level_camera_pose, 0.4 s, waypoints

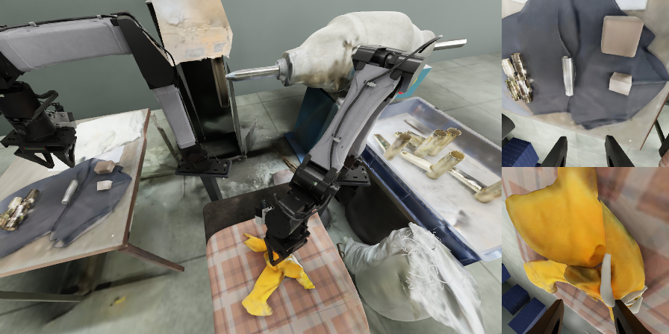R 49 526 113, -26 86 -43, 73 47 50, 50. L -505 327 295, -26 96 -13, 93 28 22, 38. Camera 559, -4 78 62, 100 5 0
R512632278474586457573547550050 L374582324474596487593528522038

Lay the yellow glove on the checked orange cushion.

R514619281474587457573547550049 L374582324474596487593529522038
